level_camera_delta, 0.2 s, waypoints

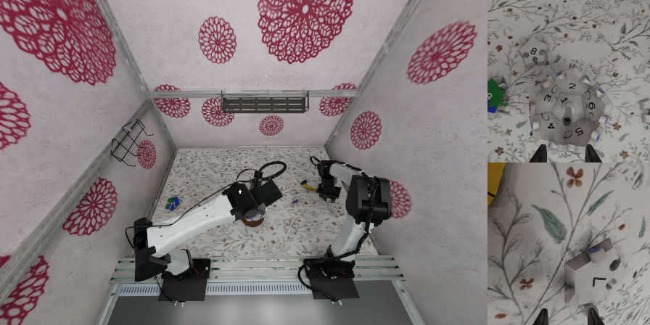R 469 759 361, 36 90 -24, 74 -43 -52, 30. L 39 571 272, 12 85 52, 97 1 -24, 30. Camera 799, 0 77 64, 100 0 0

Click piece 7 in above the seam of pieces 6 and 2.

R502504499500500499499 L500500500500500500501
